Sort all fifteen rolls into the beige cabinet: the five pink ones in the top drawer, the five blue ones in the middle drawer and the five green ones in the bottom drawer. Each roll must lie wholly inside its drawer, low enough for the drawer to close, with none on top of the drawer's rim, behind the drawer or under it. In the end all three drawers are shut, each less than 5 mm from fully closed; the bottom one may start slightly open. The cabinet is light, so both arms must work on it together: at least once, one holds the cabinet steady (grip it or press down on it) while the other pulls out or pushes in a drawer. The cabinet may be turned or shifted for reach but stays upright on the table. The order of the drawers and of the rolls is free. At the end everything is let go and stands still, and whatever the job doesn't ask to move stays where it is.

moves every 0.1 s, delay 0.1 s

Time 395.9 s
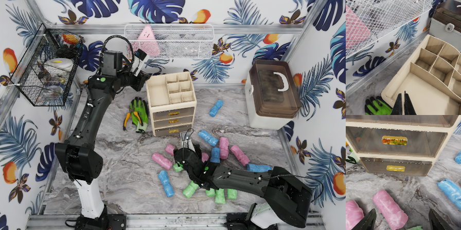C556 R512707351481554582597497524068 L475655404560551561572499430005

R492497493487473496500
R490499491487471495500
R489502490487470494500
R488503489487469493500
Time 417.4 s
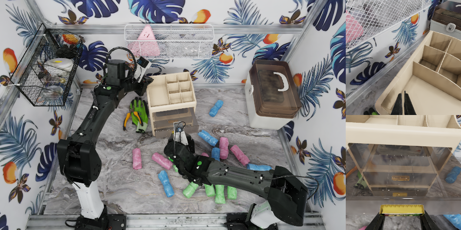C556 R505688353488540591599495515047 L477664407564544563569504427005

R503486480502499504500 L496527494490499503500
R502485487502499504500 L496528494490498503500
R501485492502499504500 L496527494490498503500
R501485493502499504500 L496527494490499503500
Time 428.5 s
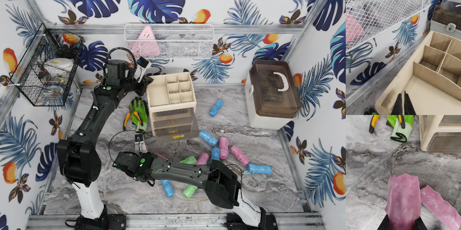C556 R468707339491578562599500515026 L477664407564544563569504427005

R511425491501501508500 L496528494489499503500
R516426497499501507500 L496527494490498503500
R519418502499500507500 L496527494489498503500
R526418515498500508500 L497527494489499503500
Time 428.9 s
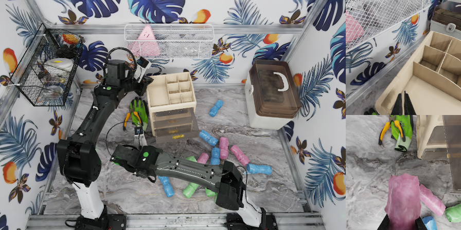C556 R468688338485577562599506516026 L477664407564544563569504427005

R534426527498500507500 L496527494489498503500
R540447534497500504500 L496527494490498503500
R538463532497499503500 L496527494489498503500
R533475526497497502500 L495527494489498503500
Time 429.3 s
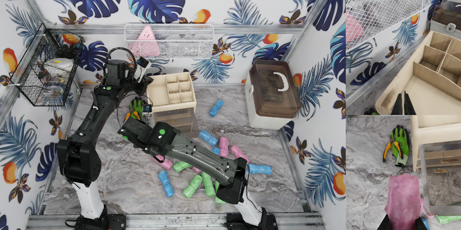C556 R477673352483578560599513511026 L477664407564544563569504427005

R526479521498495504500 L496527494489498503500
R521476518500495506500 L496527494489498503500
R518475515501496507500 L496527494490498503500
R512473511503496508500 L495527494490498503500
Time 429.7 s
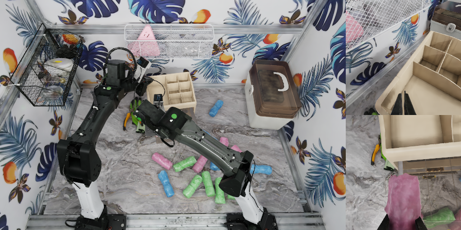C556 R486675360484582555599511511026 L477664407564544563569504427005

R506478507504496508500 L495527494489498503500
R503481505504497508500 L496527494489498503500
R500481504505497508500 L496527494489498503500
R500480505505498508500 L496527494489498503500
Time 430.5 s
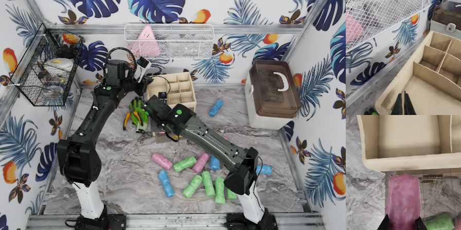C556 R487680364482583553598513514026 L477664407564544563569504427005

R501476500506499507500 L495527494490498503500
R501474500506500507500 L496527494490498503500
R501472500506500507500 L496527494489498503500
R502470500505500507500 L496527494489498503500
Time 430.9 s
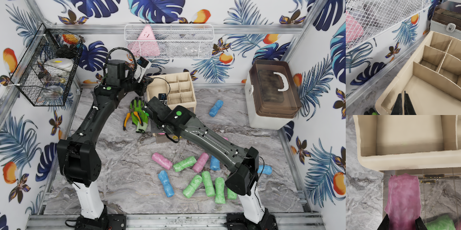C556 R487681364482583553598513514026 L477664407564544563569504427005

R502471500505500507500 L495527494489498503500
R502470499505500507500 L496527494489498503500
R502470499505500507500 L496527494490498503500
R502471499505500507500 L496527494489498503500
R502470499505500507500 L495527494489498503500
R502470499505500507500 L495527494490498503500
R502470499506500507500 L496527494490498503500
R502470499506500507500 L496527494489498503500
R502471499505500507500 L496527494489498503500
R503471499505500507500 L496527494489498503500
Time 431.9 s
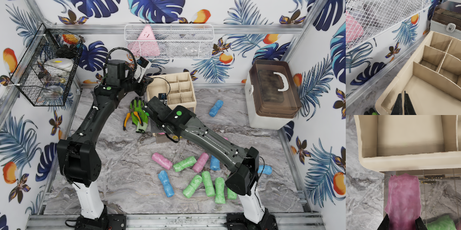C556 R487681364481583553598513514026 L477664407564544563569504427005

R503471499505500506500 L496528494489498503500
R503471499505500506500 L495527494490498503500
R502471499505500506500 L495527494490498503500
R503471499505500506500 L496527494489498503500
R502471499505500506500 L496527494489498503500
R502471499505500506500 L496527494489498503500
R502471499505500506500 L495527494490498503500
R503471499505500506500 L496527494490498503500
R503471499505500506500 L496528494489498503500
R502473499505500506500 L496527494489498503500
R502475499505500506500 L495527494489498503500
R501477500504500505500 L495527494489498503500
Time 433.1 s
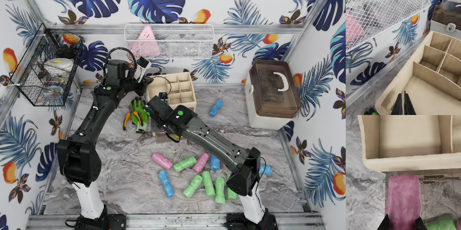C556 R487679364480582554598515514026 L477664407564544563569504427005

R501479500504500505500 L496527494489498503500
R501481500504500505500 L496527494489498503500
R501481500504500505500 L496527494489498503500
R502484500504500505500 L496527494489498503500
R502488499504500504500 L496527494490498503500
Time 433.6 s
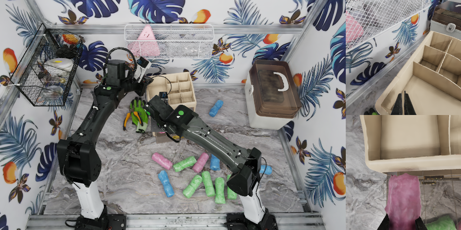C556 R487678364479582554598515514026 L477664407564544563569504427005

R502496499503500504500 L496527494490498503500
R501502500504500504500 L495527494490498503500
R500505502504500505500 L495527494489498503500
R499504504504500505500 L495527494489498503500
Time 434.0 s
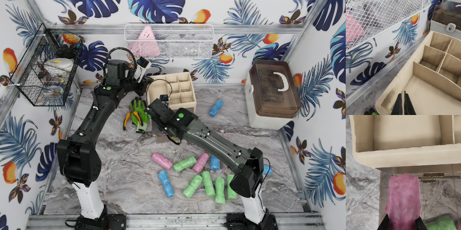C556 R489685363481583553598514514026 L477664407564544563569504427005

R497498506505500506500 L496527494489498503500
R497497505505500506500 L496527494490498503500
R498496502503499505500 L496527494490498503500
R499496500502499503500 L496527494490498503500
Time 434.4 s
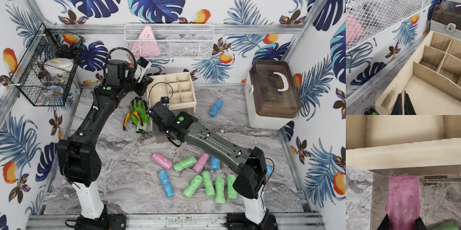C556 R488686365478580556598517514026 L477664407564544563569504427005

R500497499501499502514 L496527494489498503500
R500497498501500502513 L495528494489498503500
R499497497500499502508 L495527494489498503500
R498496497 L496527494489499503500
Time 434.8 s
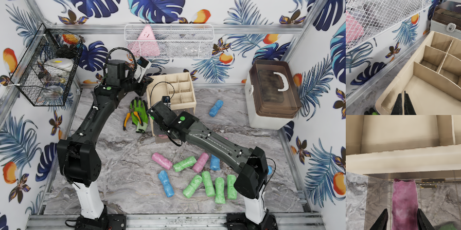C556 R489686366479580556598517514039 L477664407564544563569504427005

R498495496 L496527494490499503500
R498495496 L497527494489499503500
R499489496 L497527494489499503500
R500483495 L497527493489499503500
R502471494 L497527494489499503500
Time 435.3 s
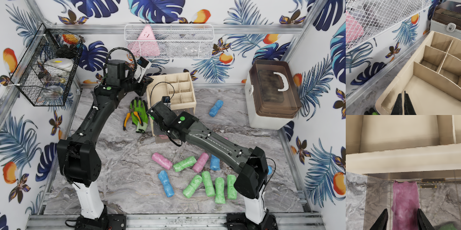C556 R489686366478580556598517514039 L477664407564544563569504427005

R504459493 L497527494489499503500
R512462491501498501500 L497527494489499503500
R520473488500497499500 L497527494489499503500
R533487483498495496525 L497527494489499502500
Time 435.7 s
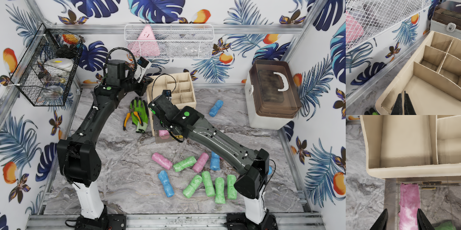C556 R489676365475578558597520515039 L477664407564544563569504427005

R543486482498494496525 L497527494489498502500
R545484483499494497513 L497527494489498502500
R544484483501493498500 L497527493489499503500
R542489482501492498500 L496527494489499503500
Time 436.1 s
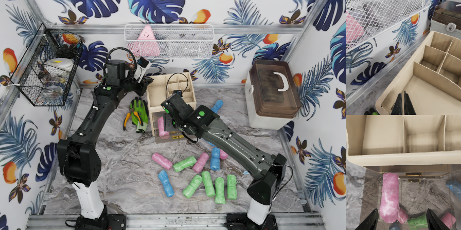C556 R504672361477580555597515518063 L477664407564544563569504427005

R542494481500491497500 L496527494489498503500
R527493487501493499500 L497527494489499502500
R527496487501493499500 L497527494489499502500
R530501485501492498500 L497527494489499503500
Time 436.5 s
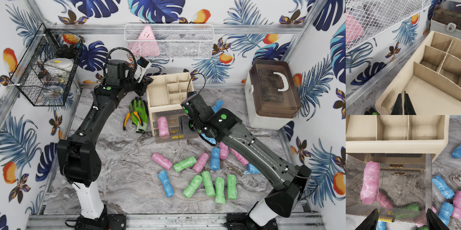C556 R516671358477581554596513523063 L477664407564544563569504427005

R538504484500491498500 L497527494489499503500
R528498489502493500500 L497527494489498503500
R525499490503492500500 L497527494489498502500
R525506489502491499500 L497527494489499502500
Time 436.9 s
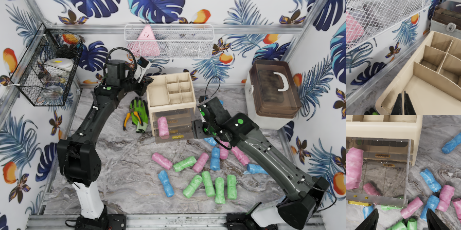C556 R528672354477582552596510527063 L477664407564544563569504427005

R532513487501490498500 L496527494489498503500
R524507491502492500500 L496527494489499503500
R521508492503491500500 L497527494489499503500
R520512493504490500500 L497527494489499503500
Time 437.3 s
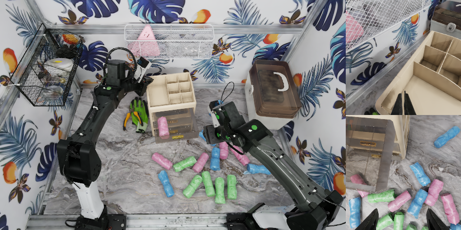C556 R539677351478584550595507531063 L477664407564544563569504427005

R527520491503490500500 L497527493489499502500
R520513494503492500500 L497527494489499502500
R516511495504491501500 L497527494489499502500
R516514497505490501500 L497527494489499503500
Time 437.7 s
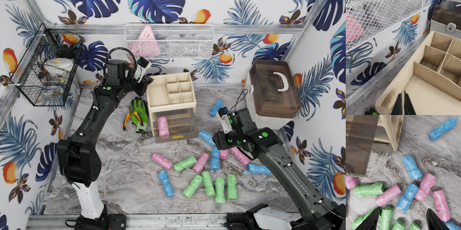C556 R548683349477584549593505536063 L477664407564544563569504427005

R524523495504490500500 L497528494489498503500
R517515496504492500500 L497527494489498503500
R514514498505491501500 L497527493489499502500
R516515499505491502500 L496527494489498503500
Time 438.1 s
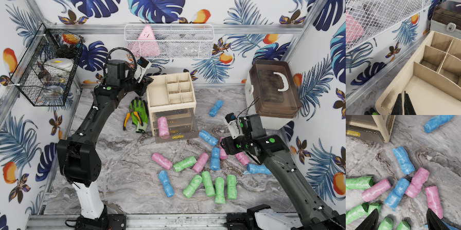C556 R557691348477585548592503539063 L477664407564544563569504427005

R524523497504491501500 L496527494489499503500
R516516498504492501500 L497527494489499503500
R513515499505491501500 L496527494489499503500
R515516500506491501500 L497527493489499502500
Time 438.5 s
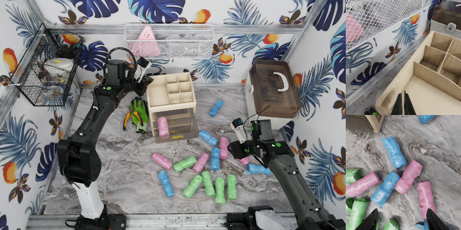C556 R566698347477585547591503541063 L477664407564544563569504427005

R523522499505492501500 L497527493489499502500
R515515499504492501500 L497527493489499502500
R513514500505491502500 L497527494489499503500
R512515501505491502500 L497528494489498503500
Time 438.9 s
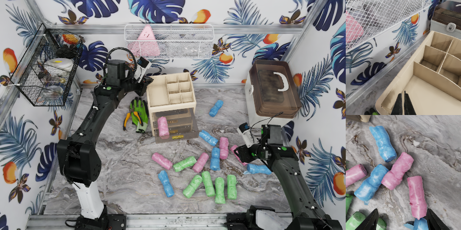C556 R575704346476584548590501544063 L477664407564544563569504427005

R516520499503492502500 L497527494489498503500
R512518499502493502500 L497527494489499502500
R505514501503492502500 L496527494489498503500
R501512501503493502500 L496527494489498503500
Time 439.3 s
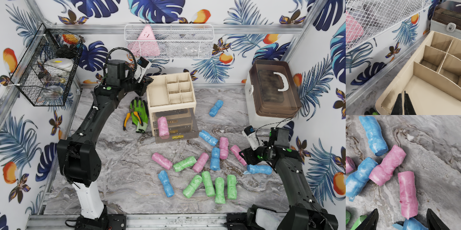C556 R582710346475584548589500546063 L477664407564544563569504427005

R499512500502494502500 L497527494489499503500
R498511500502495503500 L496527494489498503500
R496508499502496503500 L496527494489498502500
R495508499502497503500 L496527494489498502500
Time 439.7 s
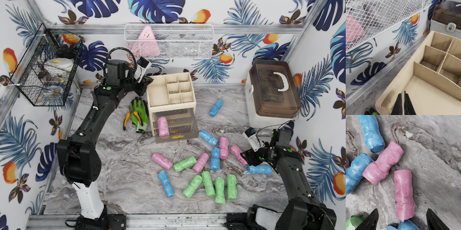C556 R584713346474584548588499548063 L477664407564544563569504427005

R493508499501497503500 L496527494489498503500
R493510499501497503500 L497527494489499503500
R493511500501497503500 L497527494489499503500
R493509499500498503500 L496527494489498502500
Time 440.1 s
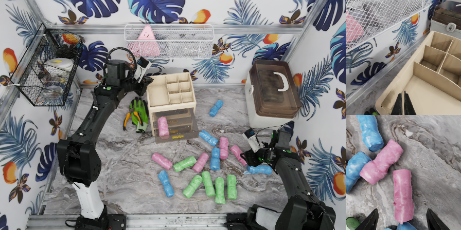C556 R584716347474583549587499549063 L477664407564544563569504427005

R493506499501498504500 L496527494489498502500
R493503499501498503500 L497527494489499503500
R492503498500498504500 L497527494489499503500
R493502498500498504500 L497527494489499502500
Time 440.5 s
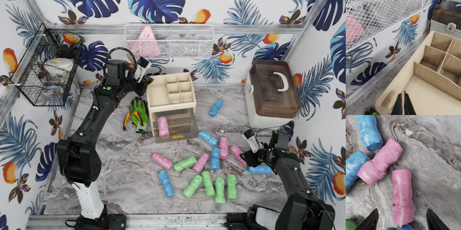C556 R584716347474583549587498549063 L477664407564544563569504427005

R493502497500498504500 L497527494489498502500
R493502497500498504500 L497527493489499502500
R493503497500498503500 L497527493489499503500
R493503497500498503500 L496527494489499503500
R493503497500498503500 L497527494489499503500
R493503497500498503500 L497527494489499502500
R493503497500498503500 L497527493489499502500
R494502498500498503500 L497527493489499502500
R495500499 L497527494489498503500
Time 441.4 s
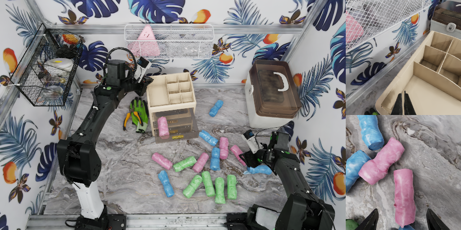C556 R583717346472583548587500550063 L477664407564544563569504427005

R497499500 L497528494489498503500
R498499500 L497527494489499503500
L496527494489499503500
L496527494489498502500
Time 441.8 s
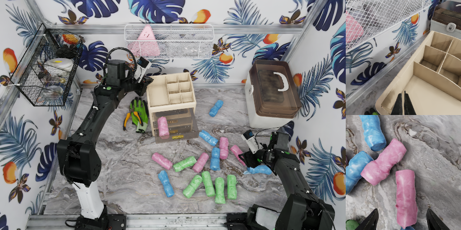C556 R582717347471582549586501550063 L477664407564544563569504427005

L497527494489498502500
L497527493489499502500
L497527494489499503500
R499505502 L497527494489499503500
R499511505500498500500 L497527494489499503500
R500523508 L497527494489498502500
R500531510500497500500 L497527494489498502500
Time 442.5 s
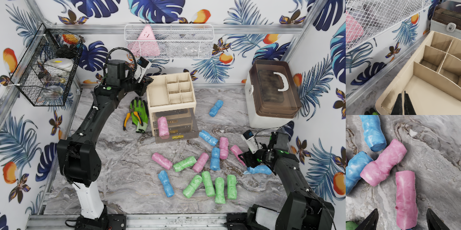C556 R582720347470583548586502551063 L477664407564544563569504427005

R500532509 L497527494489499502500
R499527510503498499500 L496527494489498503500
R499520510504499499500 L496528494489499503500
R500515510504499499500 L497527494489499502500
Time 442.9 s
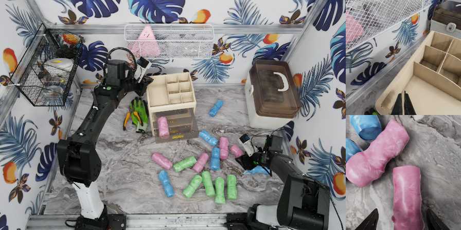C556 R582731348469584545585503552063 L477664407564544563569504427005

R500512509503500499500 L496527494489498502500
R500510507 L497527493489499502500
R499506505 L497527493489499503500
R500503503 L497527493489499503500
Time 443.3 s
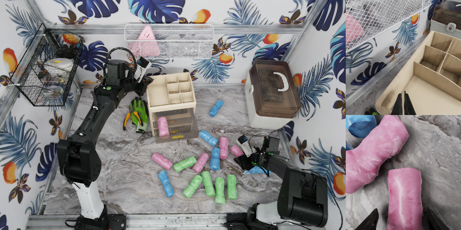C556 R582734349469583547585502553063 L477664407564544563569504427005

R500501502501500500495 L497527494489499503500
R500502501500500500495 L497527494489499502500
R500502500500500500490 L497527494489499502500
R500502499499500500490 L497527493489499502500
